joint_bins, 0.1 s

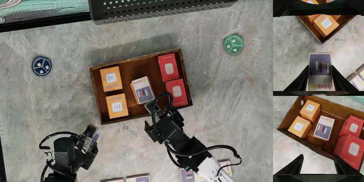R joints 39 101 72 -25 3 7, 361 -28 113, 50 32 -81, 51 -86 -2, 77. L joints -8 79 54 -40 13 25, 308 217 112, 38 -30 -88, -60 -80 1, 57. Camera 406 35 1273, 4 -1 -100, -14 -99 0

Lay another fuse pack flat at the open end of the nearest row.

128 138 143 121 133 136 214 136 123 123 121 137 149 121
